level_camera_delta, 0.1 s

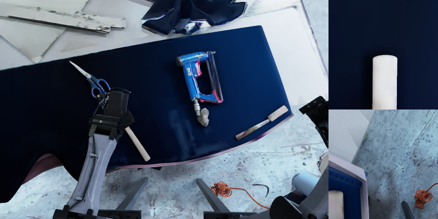R 464 693 79, 29 94 18, 56 -1 -83, 91. L -196 813 95, -13 97 19, 83 0 56, 50. Camera 931, -3 99 16, 100 3 0

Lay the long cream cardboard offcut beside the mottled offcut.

R500500500500500500501 L502516497499501501501
